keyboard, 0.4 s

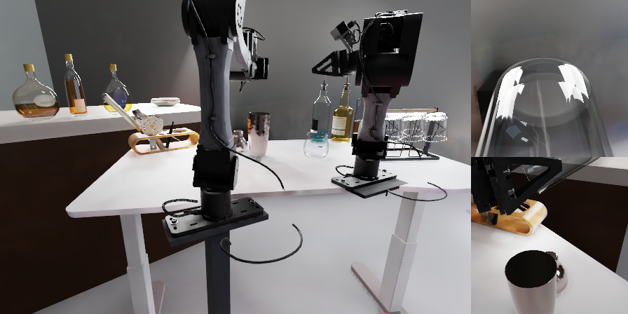R 269 -32 821, -81 21 54, 56 1 83, 91. L 66 -43 943, 25 -7 96, 97 1 -25, 74. Camera 276, 0 30 95, 100 0 0

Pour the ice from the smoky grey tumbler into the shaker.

L> a98 f59 s28 k27 j8 x41
